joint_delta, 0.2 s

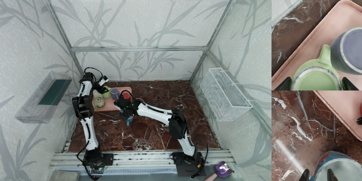R joints 60 123 109 -50 4 8, 272 136 119, 27 32 -91, 77 -64 0, 23. L joints 13 138 124 -53 33 52, 559 328 100, 43 -49 -76, -75 -66 0, 69. Camera -128 51 889, 64 -1 -77, -2 -100 0

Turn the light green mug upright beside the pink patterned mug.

R428381377545379557501 L498493587476501492459
